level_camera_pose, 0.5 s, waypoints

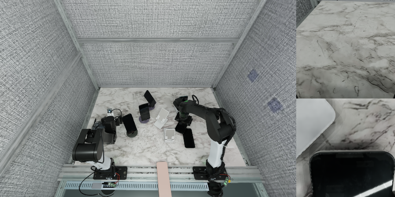R 269 857 466, 20 98 7, 84 -13 -53, 73. L -282 810 495, -24 40 89, 97 8 23, 98. Camera 876, -1 77 64, 100 1 0
R567714367520598507584487447073 L429702374476540589597508523098

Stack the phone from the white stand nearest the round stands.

R567698367519598507584487448032
